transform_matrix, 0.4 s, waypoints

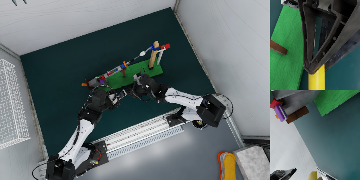R 247 -15 135, 33 81 -49, -46 -32 -83, 16. L 239 30 141, 32 -68 -66, -95 -20 -25, 46. Camera 9 12 1093, 23 -8 -97, -34 -94 0
right matrix: 0.825 -0.461 0.326 0.247 -0.496 -0.317 0.808 -0.015 -0.270 -0.829 -0.490 0.135; gripper: 0.016
left matrix: -0.043 -0.948 0.316 0.239 -0.702 -0.196 -0.684 0.030 0.711 -0.251 -0.657 0.141; gripper: 0.046

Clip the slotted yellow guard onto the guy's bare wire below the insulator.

right matrix: 0.826 -0.460 0.326 0.247 -0.496 -0.316 0.809 -0.015 -0.269 -0.830 -0.489 0.136; gripper: 0.000
left matrix: -0.034 -0.948 0.317 0.244 -0.697 -0.205 -0.687 0.018 0.716 -0.245 -0.654 0.132; gripper: 0.047
